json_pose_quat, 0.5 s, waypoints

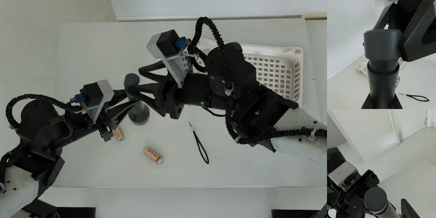R 256 79 248, 25 94 -23, 89 -32 -34, 47. L 247 102 184, 49 -86 -10, -87 -50 0, 21. Camera 1 4 853, 31 5 -95, 1 -100 -5
{"right": {"position": [0.256, 0.079, 0.248], "rotation": [0.459, -0.696, -0.362, -0.416], "gripper": 0.047}, "left": {"position": [0.247, 0.102, 0.184], "rotation": [0.336, 0.642, -0.372, 0.580], "gripper": 0.021}}

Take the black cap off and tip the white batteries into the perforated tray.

{"right": {"position": [0.253, 0.088, 0.260], "rotation": [0.474, -0.679, -0.368, -0.423], "gripper": 0.041}, "left": {"rotation": [0.336, 0.642, -0.372, 0.579], "gripper": 0.000}}
